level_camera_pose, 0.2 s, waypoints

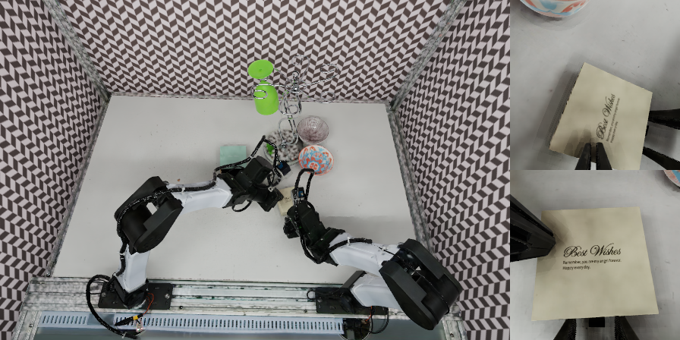R 148 939 355, -15 73 66, 98 1 21, 30. L 98 910 404, 66 73 18, 53 -28 -80, 6. Camera 962, 2 88 48, 100 -2 0
R537735339485573566598501521030 L525728351566573518553472420006

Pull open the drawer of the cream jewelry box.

R537735339485573567598501521027 L522734349560579516556473422006
